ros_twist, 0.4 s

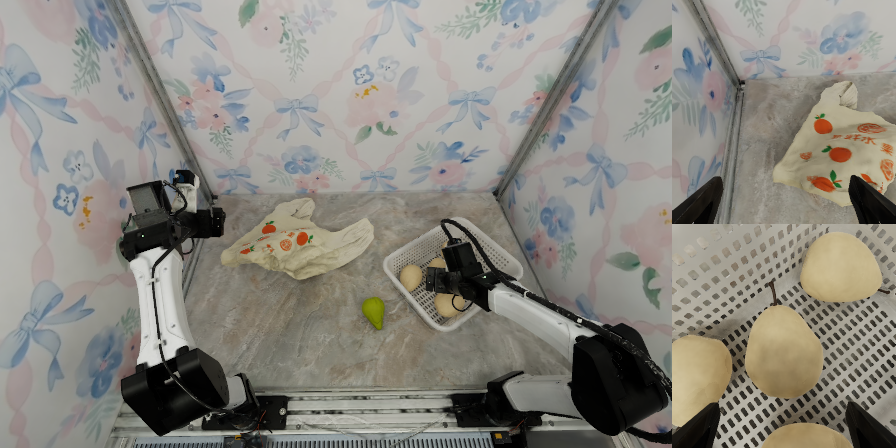R 318 -237 85, 56 -5 -82, -10 -100 -1, 88. L 378 408 309, 80 -1 -60, -3 -100 -2, 91. Camera -114 80 865, 64 0 -77, -1 -100 -1

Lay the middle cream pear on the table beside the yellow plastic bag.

right_twist: {linear: {x: 0.000, y: 0.000, z: -0.001}, angular: {x: -0.01, y: -0.01, z: -0.01}}
right_gripper: {position: 0.089}
left_twist: {linear: {x: 0.000, y: 0.000, z: 0.000}, angular: {x: 0.00, y: 0.00, z: 0.00}}
left_gripper: {position: 0.091}
